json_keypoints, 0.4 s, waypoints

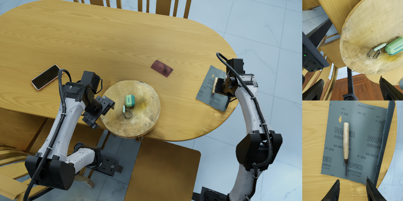R 497 -158 106, 33 2 -94, 3 -100 -1, 40. L 178 303 162, 5 -20 -98, 95 -28 11, 87. Camera -4 32 967, 36 12 -92, 32 -95 0
{"right": {"points": [457.6, -161.0, 219.4, 496.2, -128.5, 106.5, 498.2, -188.3, 105.8]}, "left": {"points": [171.9, 326.7, 279.3, 229.3, 287.4, 167.8, 126.9, 317.8, 156.2]}}

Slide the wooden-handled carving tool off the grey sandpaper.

{"right": {"points": [495.3, -135.8, 169.4, 536.1, -106.6, 56.6, 536.6, -164.8, 56.7]}, "left": {"points": [139.2, 304.8, 278.8, 194.7, 263.0, 167.2, 91.5, 290.6, 157.1]}}
